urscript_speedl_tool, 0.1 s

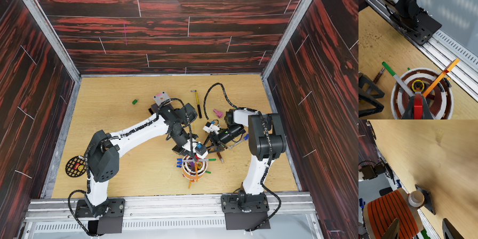R 137 873 344, -77 52 -37, 55 83 3, 51. L 77 768 267, 54 69 -48, -68 3 -73, 8. Camera 936, 1 86 50, 100 -1 0

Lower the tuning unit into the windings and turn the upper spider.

speedl(in_tool([-0.016, 0.017, 0.027, 0.17, 0.09, 0.23]), a=5) # right
rq_move(113) # right
speedl(in_tool([0.000, 0.000, 0.000, 0.05, 0.01, -0.03]), a=5) # left
rq_move(255) # left
